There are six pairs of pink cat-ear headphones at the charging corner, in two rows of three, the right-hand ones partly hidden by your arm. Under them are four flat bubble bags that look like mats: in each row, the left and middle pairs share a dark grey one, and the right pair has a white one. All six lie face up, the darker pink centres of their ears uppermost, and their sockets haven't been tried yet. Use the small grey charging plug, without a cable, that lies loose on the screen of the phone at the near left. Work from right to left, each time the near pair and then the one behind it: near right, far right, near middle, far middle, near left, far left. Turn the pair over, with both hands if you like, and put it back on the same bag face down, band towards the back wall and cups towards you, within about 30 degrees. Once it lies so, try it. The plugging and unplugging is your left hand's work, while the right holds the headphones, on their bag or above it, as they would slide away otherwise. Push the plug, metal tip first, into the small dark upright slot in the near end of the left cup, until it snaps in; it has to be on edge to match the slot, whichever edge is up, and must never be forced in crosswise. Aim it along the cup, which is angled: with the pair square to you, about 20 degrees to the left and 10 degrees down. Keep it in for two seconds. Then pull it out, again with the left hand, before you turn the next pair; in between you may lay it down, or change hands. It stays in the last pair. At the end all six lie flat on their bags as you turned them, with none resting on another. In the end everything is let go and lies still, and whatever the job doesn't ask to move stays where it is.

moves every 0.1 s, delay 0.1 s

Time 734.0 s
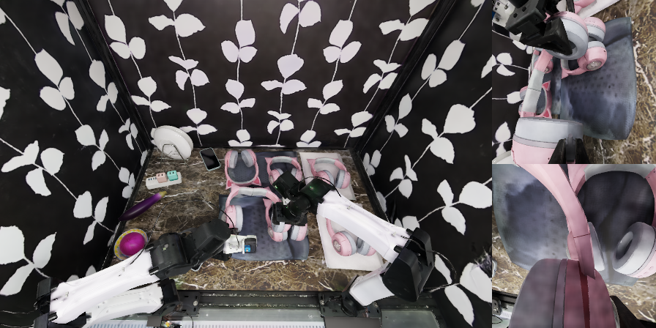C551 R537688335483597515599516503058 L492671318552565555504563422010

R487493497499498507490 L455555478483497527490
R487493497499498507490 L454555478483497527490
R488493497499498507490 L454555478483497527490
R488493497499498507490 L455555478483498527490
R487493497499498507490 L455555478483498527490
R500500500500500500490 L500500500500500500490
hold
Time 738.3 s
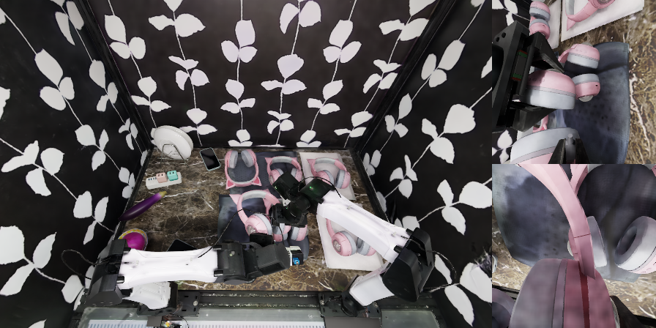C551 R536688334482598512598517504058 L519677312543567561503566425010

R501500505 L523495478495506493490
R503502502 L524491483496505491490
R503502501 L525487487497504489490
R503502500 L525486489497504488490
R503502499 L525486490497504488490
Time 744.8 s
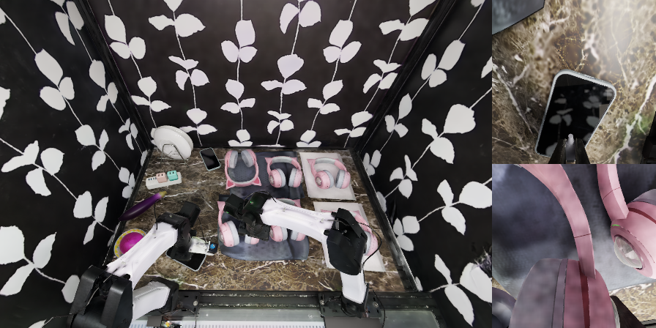C551 R514707330508599514597495478058 L446714315500600500491500400010

R504518498501502495490 L499510499
R504518498501502495490 L499511498
R504519498501502494490 L499511497
R504518498501502494490 L499511498
R504519498501501494490 L499511497
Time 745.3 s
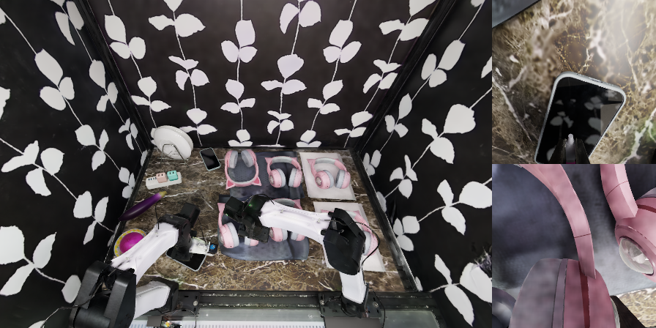C551 R513709330508599514597495478058 L446717316500600501490501400010

R505516498501501494490 L499508497
R506514498501501494490 L500505497
R505512498501501494490 L500503498
R506511498501501494490 L499503497497500500490
R506511498501501494490 L499502496497500500490
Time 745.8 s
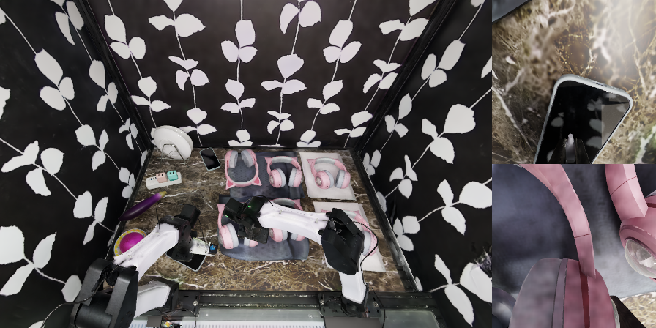C551 R513711330508599514597496478058 L446719316500600502490502401010

R506511498501501494490 L499502495497500500490
R506510498500502495490 L500502495497500500490
R505506498500502496490 L500501496
R503502500 L500501496
R502499500 L500500497
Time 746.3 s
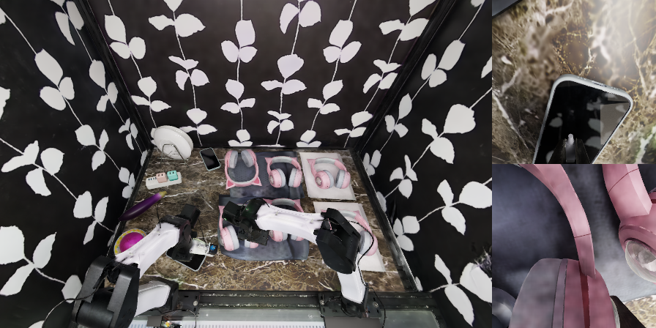C551 R514714330512598515597492477058 L446719316500600500490500400010

L500499498
L501500498
hold
hold
hold
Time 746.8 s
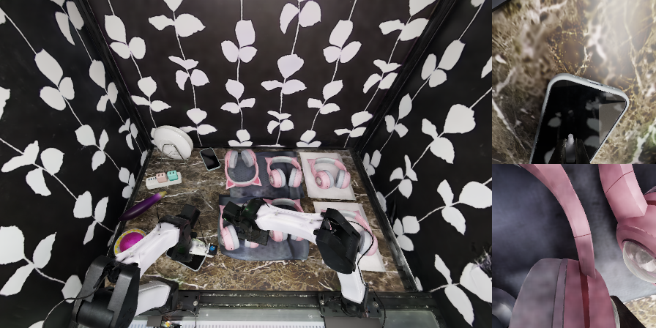C551 R514714330513598515597491476058 L445719315500600499490499400010

hold
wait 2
R499503500 L500503500
R499508500 L500506500
R499512500 L500508500
R499515500 L500509502
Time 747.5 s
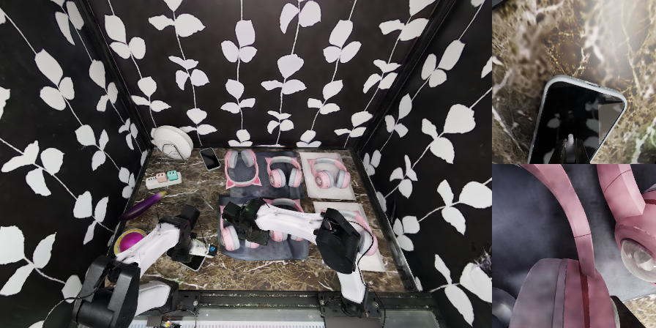C551 R515714330513598515597491476058 L445720314500600498490498400010

R498515500 L501506504
R497514501 L501503505
R497510501 L501502505
R498508501 L501501504
R499507501500499501514 L501501504501500500518
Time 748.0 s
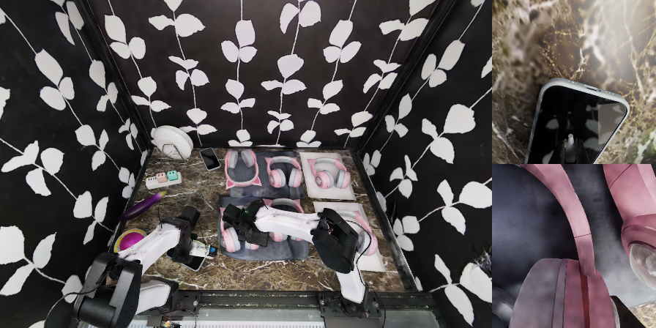C551 R514717329513598515597491476058 L445722314500600498490498401010

R500507500500500500512 L501501503501500500518
R501507500500500500511 L500501503501500500515
R501506500 L500501503
R501506500 L500501503
R501505499 L500501503
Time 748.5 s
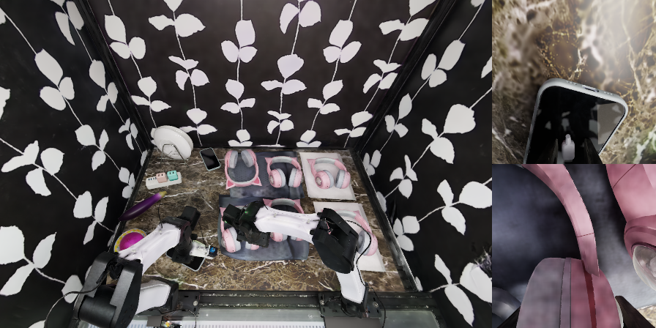C551 R514718330512598516597492476069 L445722314500600497490497401027

R500490497 L501487503
R499475495 L501474504
R496454492 L504456510502500499500
R493435489 L507444515503499498500
R495429489501500502500 L512458521501498496500
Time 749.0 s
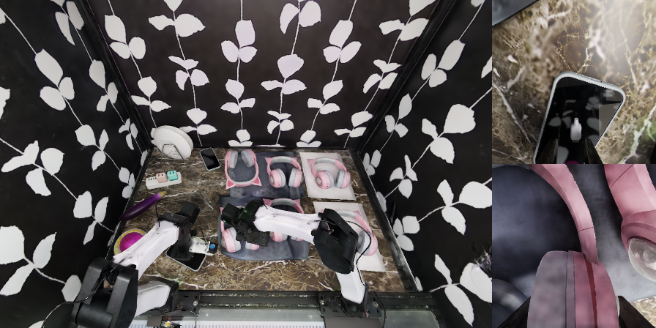C551 R513713329513598515597491476069 L446714317501600500490500400027

R501432490501500503500 L516477524500497495500
R507436490501501503500 L520493528498497494500
R509440492503501505500 L523498534500496493511
R508443493504501507500 L526496542504496492510
R508446494505501509500 L528495547506496491506
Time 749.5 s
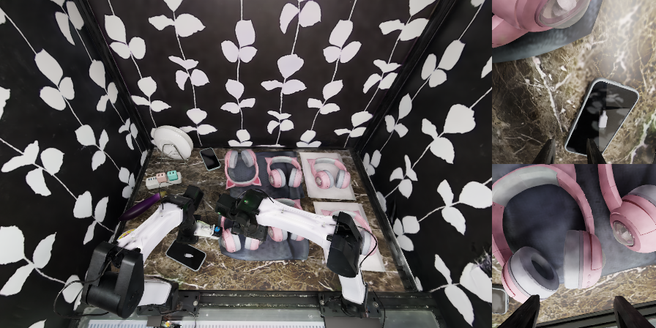C551 R510694327508598518597496477069 L452708327507600498493499400034

R506457496504501507500 L529495548507496490500
R505468498503501505500 L529495548507496490500
R504478498502500503500 L529495548507495490500
R503483498 L529494548506495490500
R503483498502500503500 L529495549506495491500
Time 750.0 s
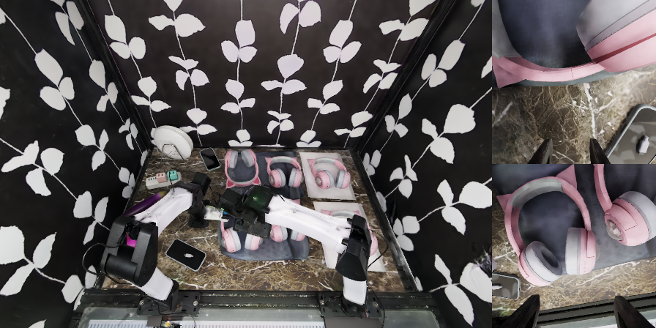C551 R510686327504598520597501476069 L462708345517599503498503400037

R503483498502500503500 L529495548506496491500
R502483498502500503500 L529495548506496490500
R501486499 L529495547506496490500
R500492500 L529495547506496490500
L530495547505496490500
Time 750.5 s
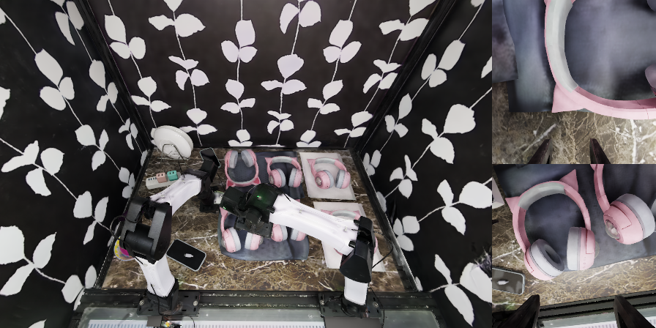C551 R511682326501597522597504476069 L470709360525597508502507400037

R500503500 L530495547505496490500
R500503500 L530495547505496490500
R500503500 L530495546505496490500
R499503500 L528495543505496491500
R500503500 L526495538505496492500
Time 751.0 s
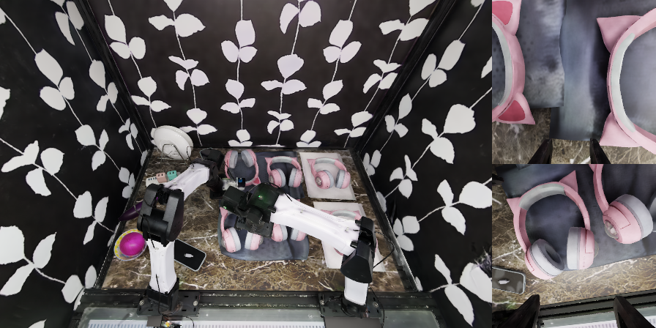C551 R511681326501597522597504476069 L479710376534593513508511401037

R500503500 L521496530504497493500
R500503500 L519495526503497493500
R500503500 L517496523503498494500
R500503500 L515496522503498495500
R501503500 L513496518503499496500
